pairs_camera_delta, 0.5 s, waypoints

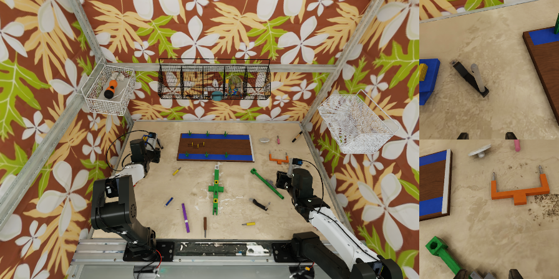R 340 163 851, -1 -29 96, 97 23 8, 31. L -282 50 944, 8 -29 95, 98 21 -2, 29. Camera 874, 1 -63 -78

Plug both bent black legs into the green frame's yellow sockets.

R: position x=-36 y=+49 z=-35 rotation rx=-27.3 ry=-5.7 rz=+15.0 grip=-3 | L: position x=-21 y=-38 z=+39 rotation rx=-12.6 ry=+9.8 rz=+8.9 grip=-1
